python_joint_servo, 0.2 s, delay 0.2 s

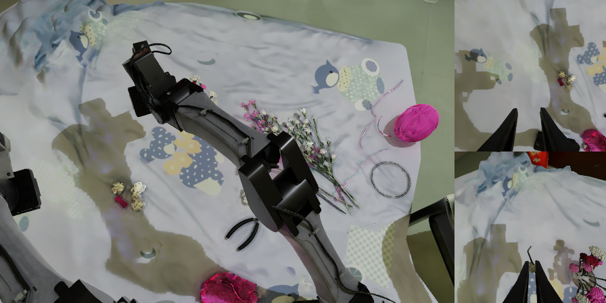R joints 39 136 118 -28 10 17, 507 173 118, 63 30 -71, 33 -94 -10, 11. L joints 42 79 76 -67 10 26, 239 383 202, 34 9 -94, 25 -97 0, 36. Camera -27 33 886, 43 -3 -90, -8 -100 0
right.servo_j([0.679, 2.367, 2.064, -0.489, 0.169, 0.300])
right.gripper.move(0.011)
left.servo_j([0.741, 1.387, 1.329, -1.174, 0.182, 0.461])
left.gripper.move(0.036)

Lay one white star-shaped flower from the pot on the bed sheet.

right.servo_j([0.745, 2.570, 2.086, -0.122, 0.366, 0.236])
right.gripper.move(0.008)
left.gripper.move(0.037)
